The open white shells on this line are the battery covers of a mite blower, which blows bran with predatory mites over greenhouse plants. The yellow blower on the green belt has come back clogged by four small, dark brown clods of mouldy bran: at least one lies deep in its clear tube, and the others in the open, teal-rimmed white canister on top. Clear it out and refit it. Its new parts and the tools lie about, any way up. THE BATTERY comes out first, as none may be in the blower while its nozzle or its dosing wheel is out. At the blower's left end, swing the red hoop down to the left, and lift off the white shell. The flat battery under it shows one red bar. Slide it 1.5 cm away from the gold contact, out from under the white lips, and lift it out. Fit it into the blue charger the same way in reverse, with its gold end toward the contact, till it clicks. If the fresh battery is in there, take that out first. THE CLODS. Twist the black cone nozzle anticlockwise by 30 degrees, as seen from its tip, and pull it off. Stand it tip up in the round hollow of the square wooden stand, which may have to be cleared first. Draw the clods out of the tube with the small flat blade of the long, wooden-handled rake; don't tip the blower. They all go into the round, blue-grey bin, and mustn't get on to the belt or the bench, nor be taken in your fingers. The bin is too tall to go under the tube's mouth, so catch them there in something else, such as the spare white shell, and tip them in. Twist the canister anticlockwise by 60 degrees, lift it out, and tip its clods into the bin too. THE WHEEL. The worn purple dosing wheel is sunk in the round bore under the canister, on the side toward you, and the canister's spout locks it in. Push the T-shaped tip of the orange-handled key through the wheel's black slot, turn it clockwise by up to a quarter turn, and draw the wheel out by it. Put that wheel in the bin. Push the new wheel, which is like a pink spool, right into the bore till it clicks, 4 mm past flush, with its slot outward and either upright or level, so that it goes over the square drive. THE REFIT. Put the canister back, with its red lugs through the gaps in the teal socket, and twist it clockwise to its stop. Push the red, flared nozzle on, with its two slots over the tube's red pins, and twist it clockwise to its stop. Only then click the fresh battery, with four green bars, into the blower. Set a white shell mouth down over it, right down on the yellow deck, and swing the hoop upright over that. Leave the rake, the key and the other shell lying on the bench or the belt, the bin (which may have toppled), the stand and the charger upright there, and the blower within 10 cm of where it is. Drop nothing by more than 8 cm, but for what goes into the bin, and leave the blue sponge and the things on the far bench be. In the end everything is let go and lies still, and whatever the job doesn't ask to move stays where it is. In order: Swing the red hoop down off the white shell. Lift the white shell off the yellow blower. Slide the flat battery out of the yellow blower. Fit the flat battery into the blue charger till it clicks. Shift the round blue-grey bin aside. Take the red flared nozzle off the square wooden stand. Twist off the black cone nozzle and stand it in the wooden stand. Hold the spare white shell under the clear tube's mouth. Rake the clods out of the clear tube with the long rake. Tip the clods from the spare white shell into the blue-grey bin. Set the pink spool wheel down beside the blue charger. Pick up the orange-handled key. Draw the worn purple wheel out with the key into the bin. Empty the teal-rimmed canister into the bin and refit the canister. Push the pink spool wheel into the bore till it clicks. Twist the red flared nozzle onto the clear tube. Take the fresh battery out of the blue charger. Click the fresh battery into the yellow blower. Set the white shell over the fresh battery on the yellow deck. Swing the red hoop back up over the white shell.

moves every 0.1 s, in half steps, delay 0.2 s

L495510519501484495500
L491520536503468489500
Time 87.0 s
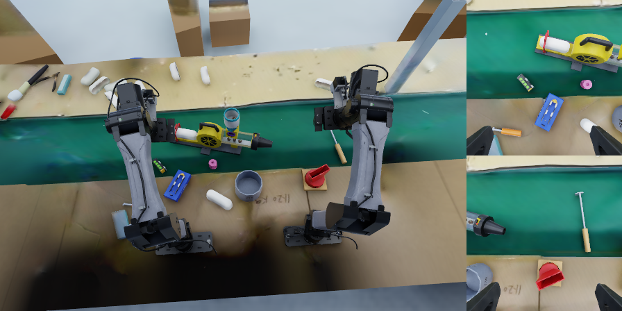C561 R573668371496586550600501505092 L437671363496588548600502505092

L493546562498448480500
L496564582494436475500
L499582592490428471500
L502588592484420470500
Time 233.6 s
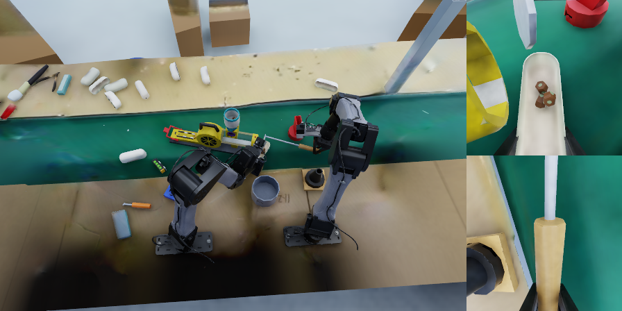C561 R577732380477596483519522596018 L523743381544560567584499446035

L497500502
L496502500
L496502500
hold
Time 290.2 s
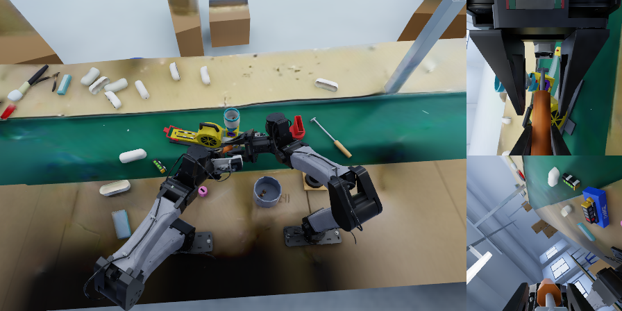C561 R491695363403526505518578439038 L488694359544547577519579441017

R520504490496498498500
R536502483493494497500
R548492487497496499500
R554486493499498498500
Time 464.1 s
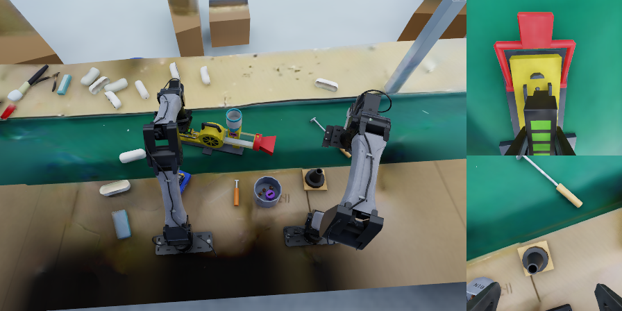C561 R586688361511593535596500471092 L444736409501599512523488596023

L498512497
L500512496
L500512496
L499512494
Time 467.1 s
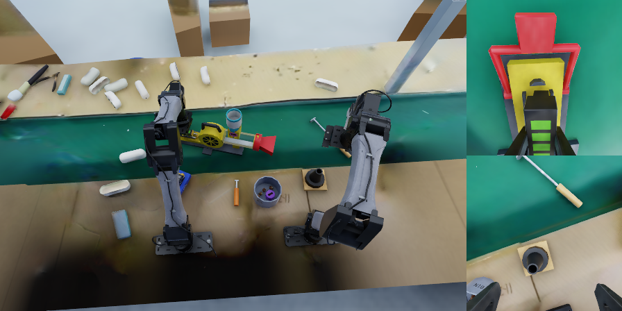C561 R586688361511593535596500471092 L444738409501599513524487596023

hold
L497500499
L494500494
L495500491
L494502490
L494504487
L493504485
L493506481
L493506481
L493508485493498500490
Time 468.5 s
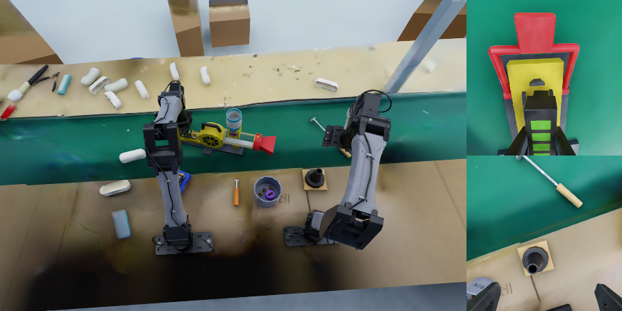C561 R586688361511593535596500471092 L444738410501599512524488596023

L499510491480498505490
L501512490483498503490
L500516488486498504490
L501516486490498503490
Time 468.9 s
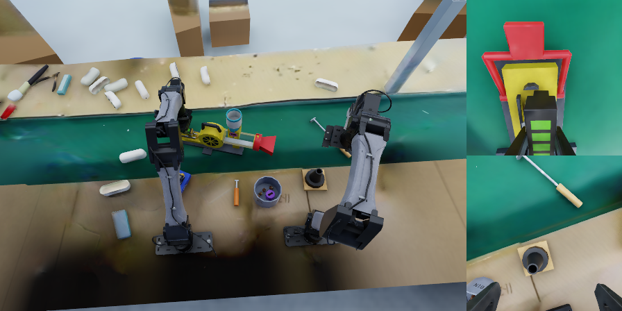C561 R586688361511593535596500471092 L443738411500600507524493597023

L501514486490498503490
L501514486490498503490
L501514486490498503490
L501514486490498503490
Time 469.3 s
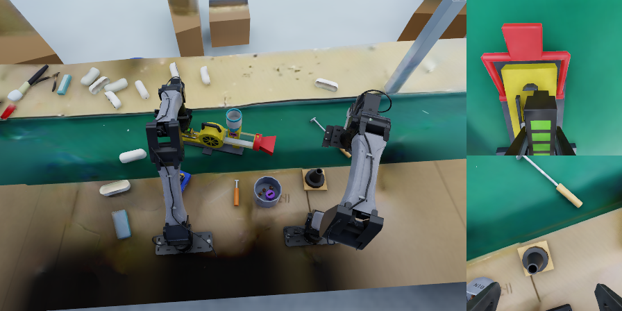C561 R586688361511593535596500471092 L443738411500600505524495597023

L499514487492498502490
L499514487492498502490
L499514487492498502490
L499506482489498502490
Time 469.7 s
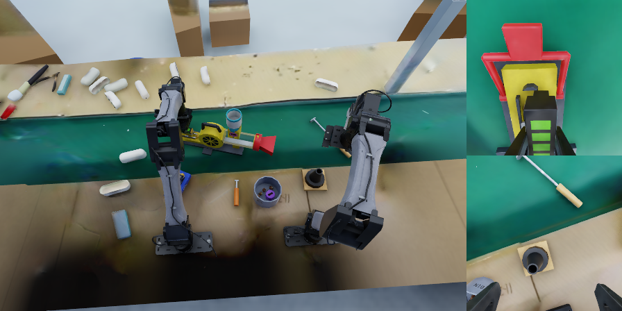C561 R586688361511593535596500471092 L443738411500600505524495597023

L498496478488498503490
L497486476488498503490
L499474475489498502490
L499466482492498502490
L499456494498498501490
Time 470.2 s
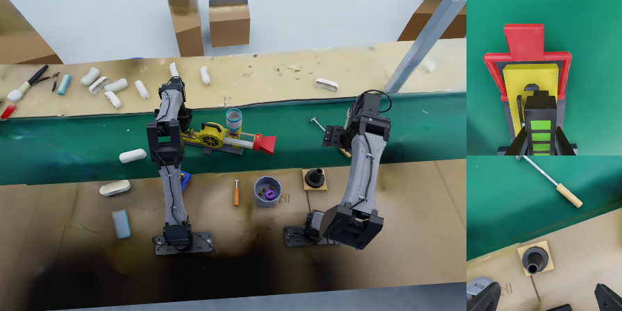C561 R586688361511593535596500471092 L443738411499600503524498597023

L502458499
L504466495
L506480494
L505486497502498496490
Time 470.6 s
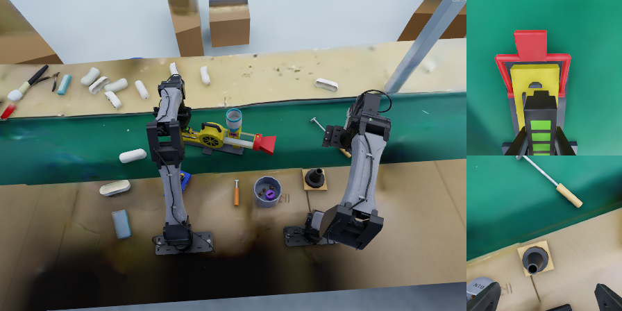C561 R586688361511593535596500471092 L442736411497600502524499597023

L505494497503498498490
L507500496501498497490
L507498496
L504492502
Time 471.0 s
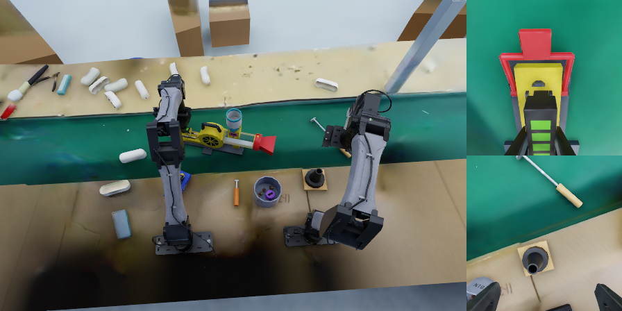C561 R586688361511593535596500471092 L442736410497600500524501597023

L504492502
L505492504
L505492504
L505492504
L505492504
L505492504
L505492504
L503490505
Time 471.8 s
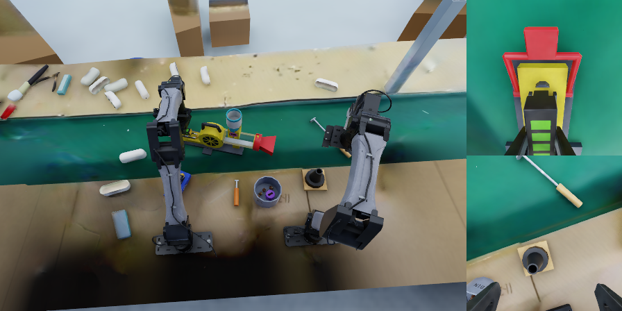C561 R586688361511593535596500471092 L442736409497600499523502597023

L503490505
L503486505
L503486505
L502488503
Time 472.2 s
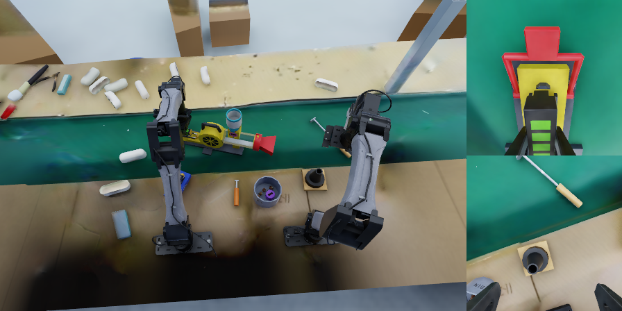C561 R586688361511593535596500471092 L442737409497600499523502597023

L501488502
L501488502
L501490502
L500496500
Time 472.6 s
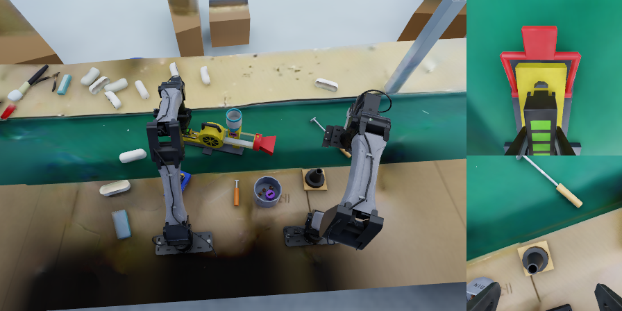C561 R586688361511593535596500471092 L442736410498600500523500597023

hold
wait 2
L503508498
L506512494497502499490
L507510496
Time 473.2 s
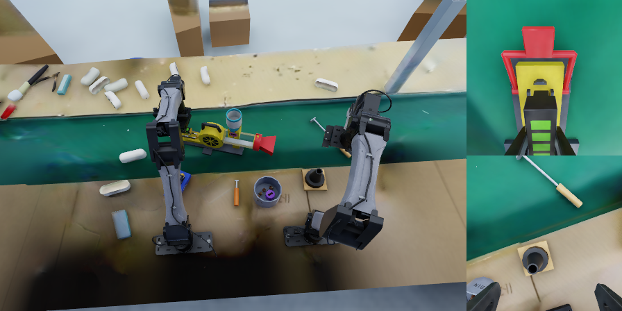C561 R586688361511593535596500471092 L442735410498600501523500597023

L506504499
L505500501
L505500501
L505500501
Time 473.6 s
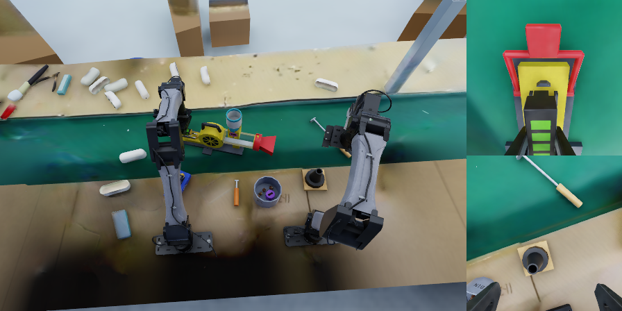C561 R586688361511593535596500471092 L443737409498600500523501597023

L505500501
L505500501
L505500501
hold
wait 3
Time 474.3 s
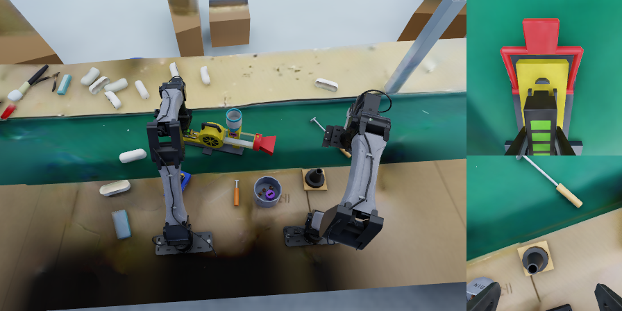C561 R586688361511593535596500471092 L443737409498600500523501597023

hold
L498506501
L498512501
L498510501
L499510498
L499506498
L498506497
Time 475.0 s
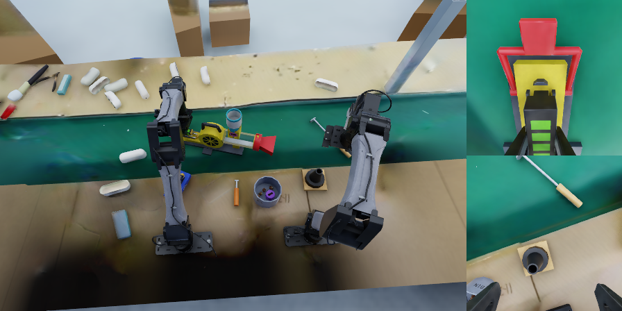C561 R586688361511593535596500471092 L443737409498600500523500597023

L498506497
L498506497
L498506497
L499504498
L499504498
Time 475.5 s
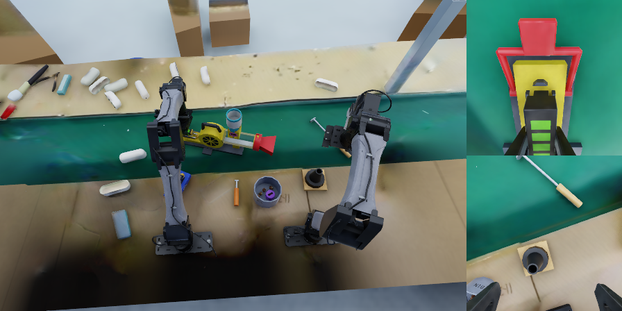C561 R586688361511593535596500471092 L443737409498600500523500597023

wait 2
L500504500
L498506501
L498508501
L497512499
L499516498
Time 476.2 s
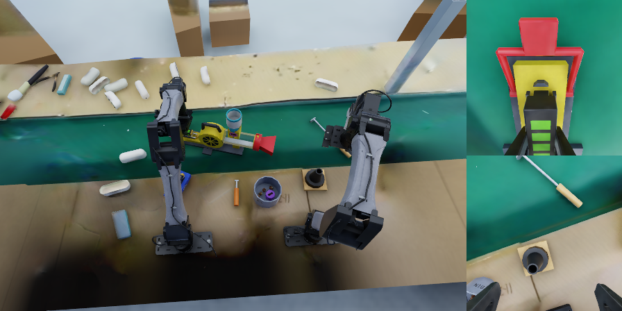C561 R586688361511593535596500471092 L443738409498600500523500597023

L499516498
L498514501
L498514501
L498512501
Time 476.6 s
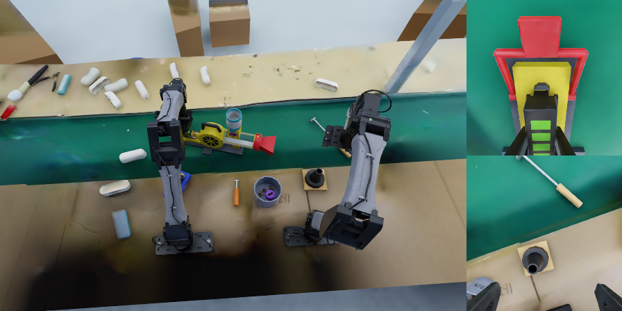C561 R586688361511593535596500471092 L443739409498600500523500597023

L498510501
L498510501
L498510501
L498510501
L498510501
L498508501
L500508500
L500508500
L500508500
L500500500
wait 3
L507500500501500497508
L513500499500502496500
L520502495498502492500
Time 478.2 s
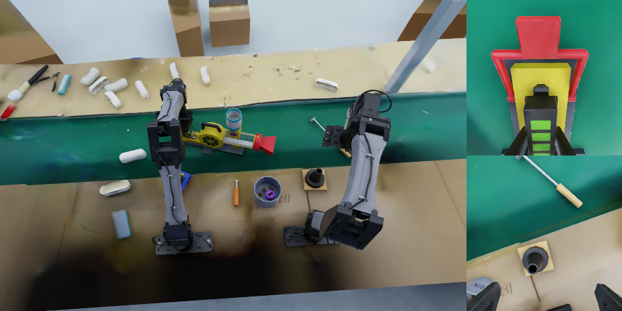C561 R586688361511593535596500471092 L443740409498600500523500597023

L526502493497502490500
L530506491497502490500
L534508491497502490500
L540512490497502490500
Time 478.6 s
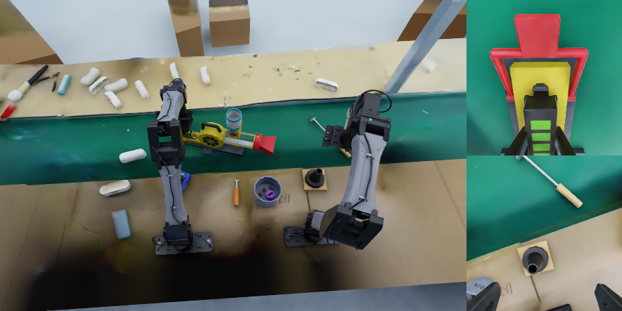C561 R586688361511593535596500471092 L444740409499600501523500597023

L546510487497502490500
L550510486496502489500
L555508486496502489500
L548506487496502489500
L546504487496502489500
L542502489496502489500
